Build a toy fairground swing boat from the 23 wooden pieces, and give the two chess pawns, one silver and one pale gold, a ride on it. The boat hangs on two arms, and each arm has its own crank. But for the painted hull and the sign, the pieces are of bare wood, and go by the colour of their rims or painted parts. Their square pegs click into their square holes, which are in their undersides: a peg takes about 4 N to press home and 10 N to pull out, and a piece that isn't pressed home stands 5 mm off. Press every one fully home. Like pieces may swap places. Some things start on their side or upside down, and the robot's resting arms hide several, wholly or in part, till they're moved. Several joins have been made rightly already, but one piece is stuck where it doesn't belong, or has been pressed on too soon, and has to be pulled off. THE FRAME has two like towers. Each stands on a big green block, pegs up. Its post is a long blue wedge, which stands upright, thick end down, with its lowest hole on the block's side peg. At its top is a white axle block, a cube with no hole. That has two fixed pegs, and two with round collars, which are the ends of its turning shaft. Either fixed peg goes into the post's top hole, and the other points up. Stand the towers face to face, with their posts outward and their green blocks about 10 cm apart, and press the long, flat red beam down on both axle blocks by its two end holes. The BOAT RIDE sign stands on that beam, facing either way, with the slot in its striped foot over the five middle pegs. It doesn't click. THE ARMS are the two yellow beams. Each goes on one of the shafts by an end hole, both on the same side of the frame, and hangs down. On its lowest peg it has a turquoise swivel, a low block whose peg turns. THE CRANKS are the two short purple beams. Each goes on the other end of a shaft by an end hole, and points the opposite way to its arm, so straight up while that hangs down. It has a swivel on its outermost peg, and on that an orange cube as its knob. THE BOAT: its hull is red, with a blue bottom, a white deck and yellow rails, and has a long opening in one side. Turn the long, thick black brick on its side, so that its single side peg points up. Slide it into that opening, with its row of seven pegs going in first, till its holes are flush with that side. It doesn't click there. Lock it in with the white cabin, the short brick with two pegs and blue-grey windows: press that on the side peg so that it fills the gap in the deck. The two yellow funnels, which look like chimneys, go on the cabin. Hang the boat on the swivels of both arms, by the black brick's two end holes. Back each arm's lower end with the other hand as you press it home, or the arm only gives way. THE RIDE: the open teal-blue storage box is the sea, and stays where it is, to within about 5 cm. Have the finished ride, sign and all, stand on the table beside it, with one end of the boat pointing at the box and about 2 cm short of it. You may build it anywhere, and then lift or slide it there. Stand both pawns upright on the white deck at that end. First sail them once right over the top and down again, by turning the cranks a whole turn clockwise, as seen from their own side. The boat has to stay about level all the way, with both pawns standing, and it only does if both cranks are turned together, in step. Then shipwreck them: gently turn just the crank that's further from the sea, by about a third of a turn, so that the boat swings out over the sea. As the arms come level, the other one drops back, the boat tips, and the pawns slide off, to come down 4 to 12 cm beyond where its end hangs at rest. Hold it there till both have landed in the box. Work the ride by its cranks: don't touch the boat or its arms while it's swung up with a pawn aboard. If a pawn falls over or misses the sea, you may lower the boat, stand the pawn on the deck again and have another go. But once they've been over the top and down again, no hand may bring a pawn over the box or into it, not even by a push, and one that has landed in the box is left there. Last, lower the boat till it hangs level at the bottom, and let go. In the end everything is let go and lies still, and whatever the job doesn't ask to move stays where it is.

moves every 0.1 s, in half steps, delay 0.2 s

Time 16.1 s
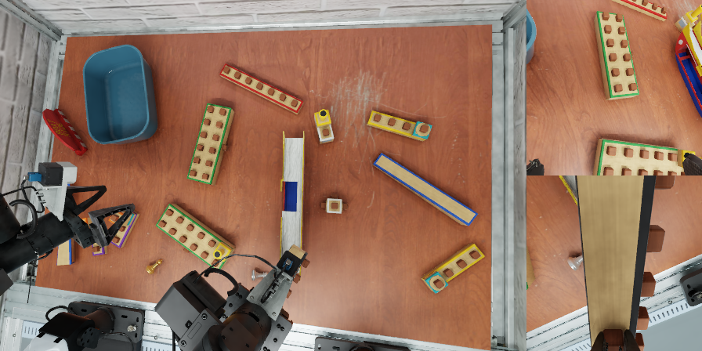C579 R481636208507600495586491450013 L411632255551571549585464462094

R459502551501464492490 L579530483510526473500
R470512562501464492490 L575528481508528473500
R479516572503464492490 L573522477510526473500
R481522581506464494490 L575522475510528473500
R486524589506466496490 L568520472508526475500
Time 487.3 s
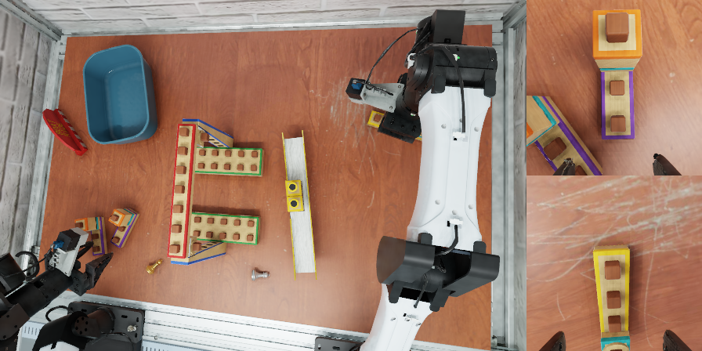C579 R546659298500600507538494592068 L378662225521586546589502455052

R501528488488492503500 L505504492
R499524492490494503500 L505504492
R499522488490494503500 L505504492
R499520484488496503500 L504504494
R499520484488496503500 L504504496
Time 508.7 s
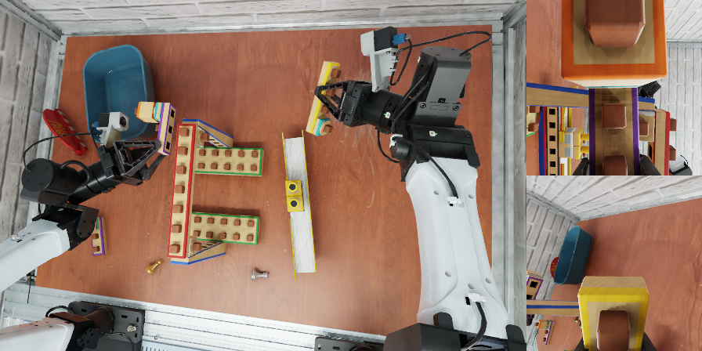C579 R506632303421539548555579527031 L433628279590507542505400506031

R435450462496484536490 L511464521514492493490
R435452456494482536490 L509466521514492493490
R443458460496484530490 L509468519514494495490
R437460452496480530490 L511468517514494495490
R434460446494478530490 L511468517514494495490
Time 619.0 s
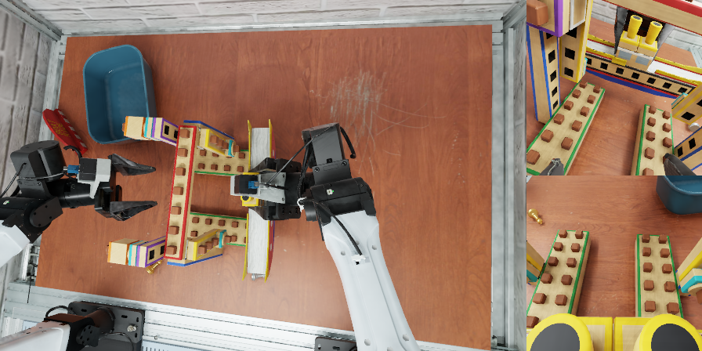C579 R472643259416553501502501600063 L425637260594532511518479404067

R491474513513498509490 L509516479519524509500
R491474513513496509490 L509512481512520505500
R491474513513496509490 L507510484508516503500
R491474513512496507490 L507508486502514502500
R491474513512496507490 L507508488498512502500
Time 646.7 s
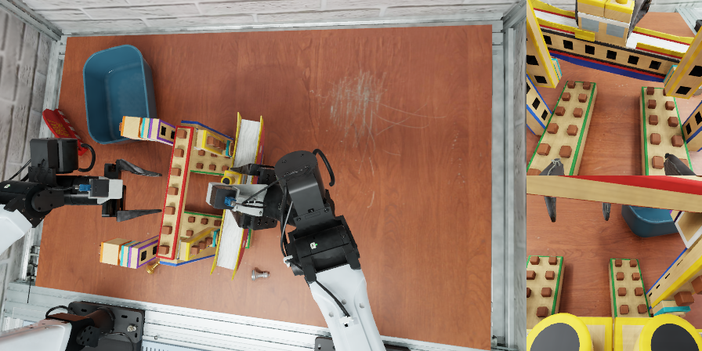C579 R464635260415547525520485597063 L426640257593538500501500400067

hold
hold
R500502496
R500502496
hold
R500502496
R500502496
R500502496
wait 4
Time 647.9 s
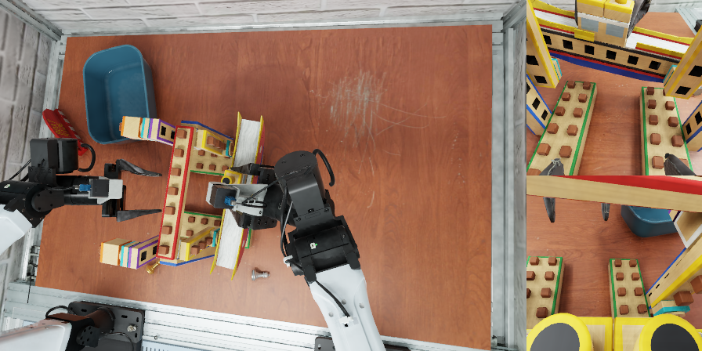C579 R464635260415547525521486597063 L426640257593538500501500400067

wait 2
R498502498500498500490
R498504498498498500490
R496506498494496500490
R496510498490496501490
R494512498486496501490
R494516500482496499490
R494516500482496499490
R496512502482496499490
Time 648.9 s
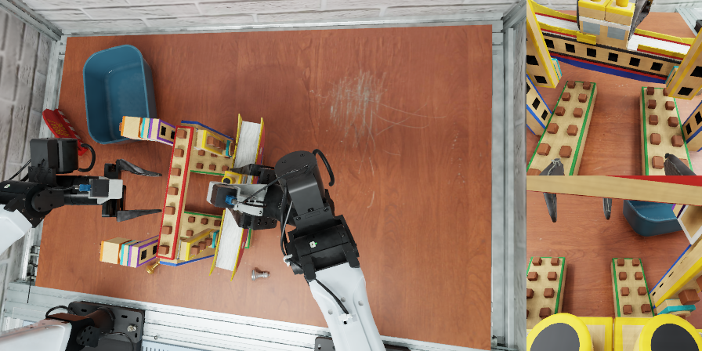C579 R464635260415547524521488597063 L426640257593538500501500400067

R496510502484498499490
R498510502486498499490
R498506504488498499490
R498506504490498499490
R498504504490498501490
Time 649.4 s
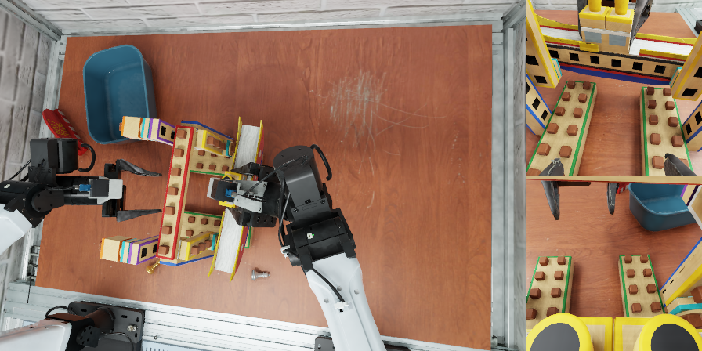C579 R463638259415549519520496598063 L426640257593538500501500400067

R498502504492498501490
R498502504494498500490
R500500504494498500490
R500500504
R500500504
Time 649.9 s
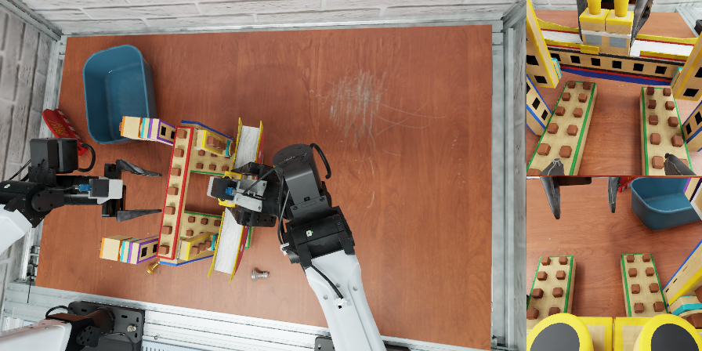C579 R463638259415549518520498598063 L426640257593538500501500400067

R500500504
R500500504
R500498504
R500496504
R500496502
R500494502
R500494502
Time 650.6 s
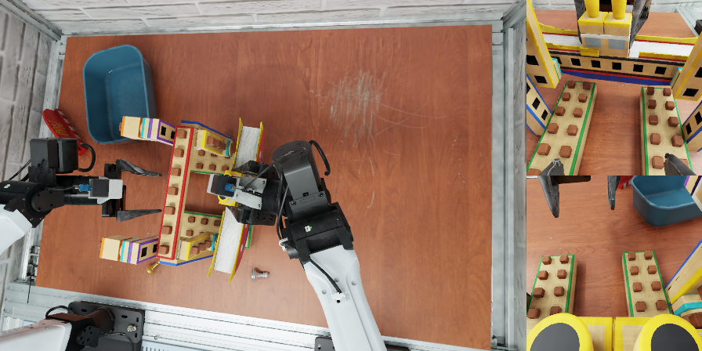C579 R463639260415550516519501598063 L426640257593538500501500400067

R500494502
R500494502
R500494502
R500494502
R498496500
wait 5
R498498500
R498496500500498500490
R496496500
R496496500
R498498498500498500490
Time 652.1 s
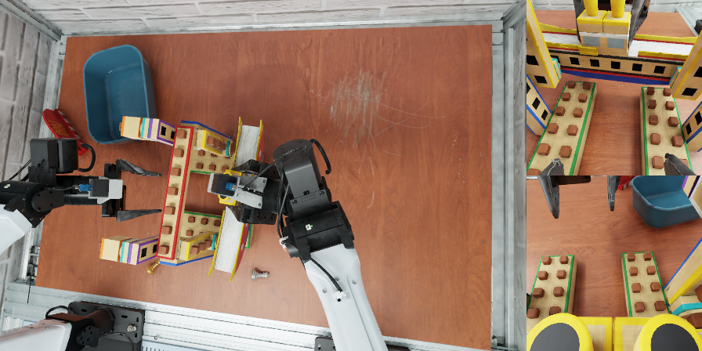C579 R463639260415550516519500598063 L426640257593538500501500400067

R498498498
R498498498
R498498498
R498500496
R498500496
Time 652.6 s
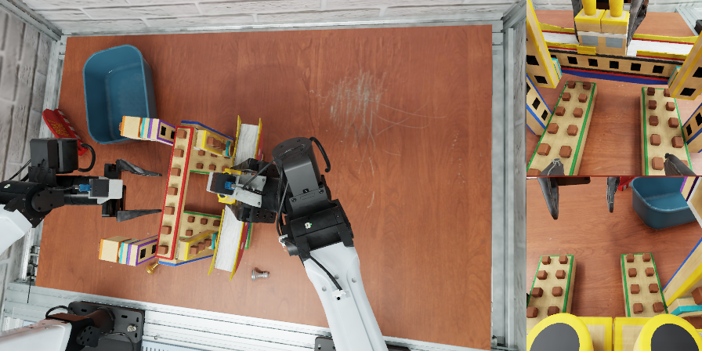C579 R463638261415550516518500598063 L426640257593538500501500400067

R498500496
R498500496
R498500496
R498500496
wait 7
R496500498
R496500498
R496498498500498500490
R496498498
R498498498
R496498500
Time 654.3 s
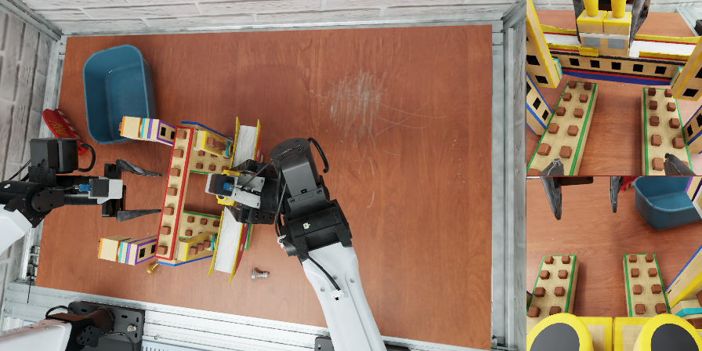C579 R462639260415550515517501598063 L426640257593538500501500400067

R496498500
R494498498
R494498498502498502490
R494498498
R496498498
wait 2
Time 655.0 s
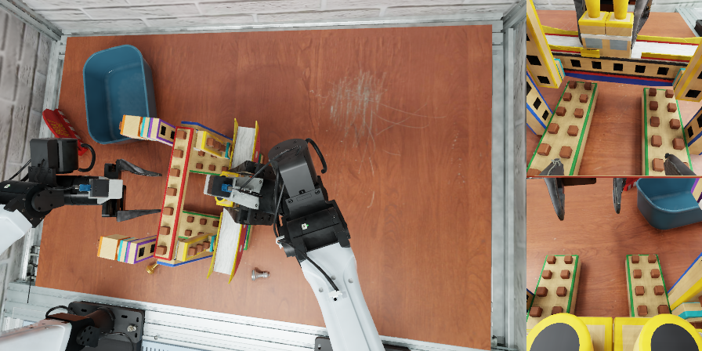C579 R462639259415550514516501599063 L426640257593538500501500400067

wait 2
R498498502
R496498502502498500490
R496498502
R496498502502496500490
R496500504
R496498504
R498504502500498498490
R500508500
R502514500498500496490
R504520498496500494490
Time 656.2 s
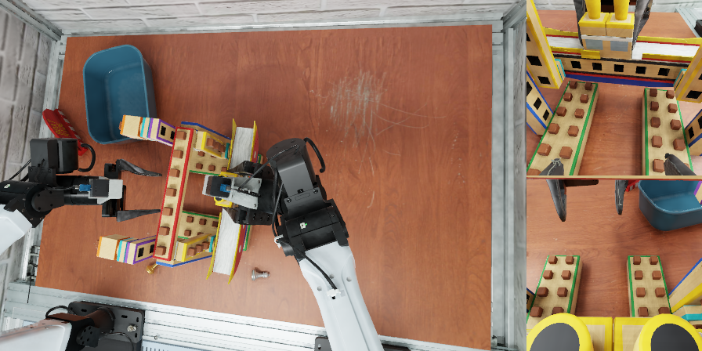C579 R461639259414550513515501599063 L426640257593538500501500400067

R506524498494500494490
R506528498493500492490
R506526498493502492490
R508526497493502492490
R508526497493502492490
R508526497493502492490
R508526497493502490490
R508526497493502492490
R508526497493502492490
R508526497493502492490
R508526497493502492490
R508526497493502492490
R508526497493502492490
R508526497493502492490
R508526497493502492490
R508524497493502492490
R508524497493504492490
R508524497493504492490
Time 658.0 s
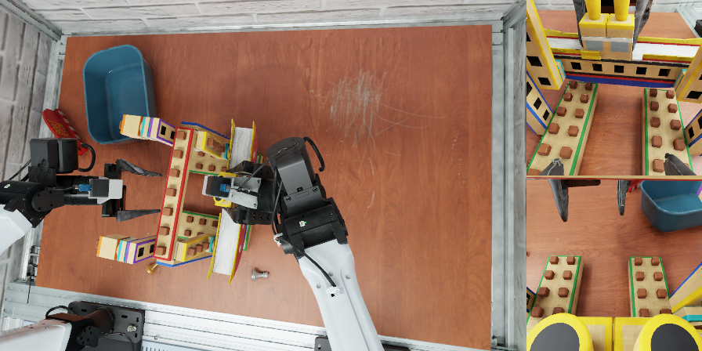C579 R461639259414550512514501599063 L426640257593538500501500400067

R508524497493504492490
R504512498498502496516
R500500500500500500516
R500500500500500500515
R502502504
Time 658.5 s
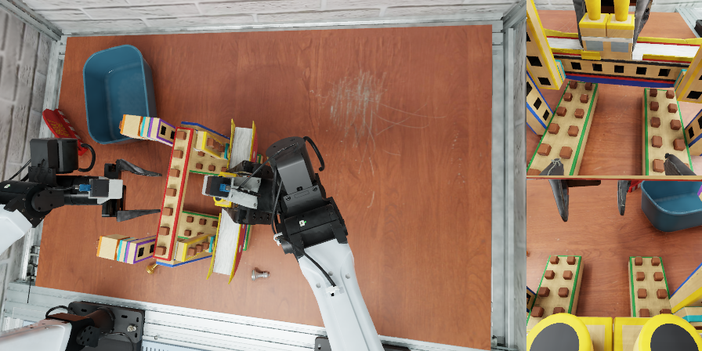C579 R461639259414549511514501599071 L426640257593538500501500400067

R506506506502504496500
R507510508502504494500
R508512507502506494500
R508512507502506494500
R508512507502506494500
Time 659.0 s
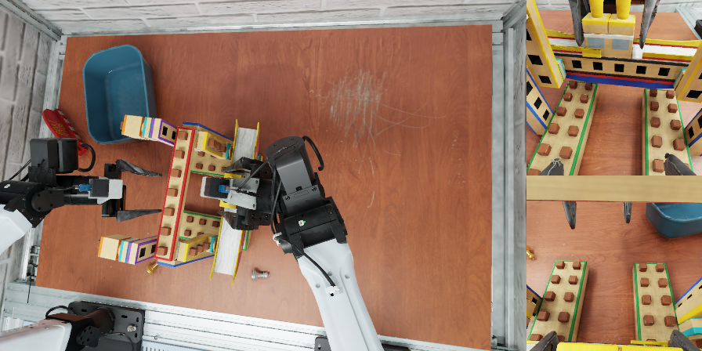C579 R460637258412547509512502599078 L426640257593538500501500400067

R508512507502506494500
R508512507502506494500
R508512507501506492500
R508512507501506492500
R508512507501506492500
R508512507501506492500
R508512507501506492500
R508512507502506494500
R508512507502504494500
R506510506502504496500
R506508504
R506508504
R506508504
